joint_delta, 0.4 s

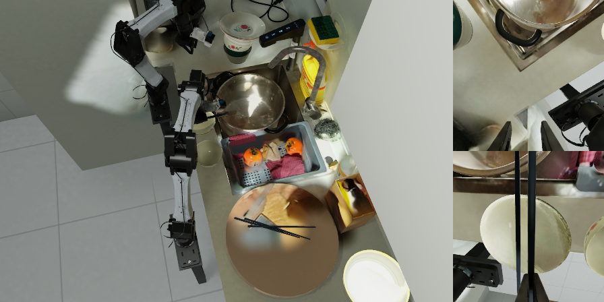R joints 71 123 111 -70 -3 69, 139 116 116, 0 15 -99, 4 -99 -15, 6. L joints 34 73 73 -86 9 68, 184 400 196, 13 -10 -99, -58 -81 1, 32. Camera 80 -708 1440, 9 44 -89, 97 -23 -1

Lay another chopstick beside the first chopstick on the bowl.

R503526474543512522496 L500500500500500500501
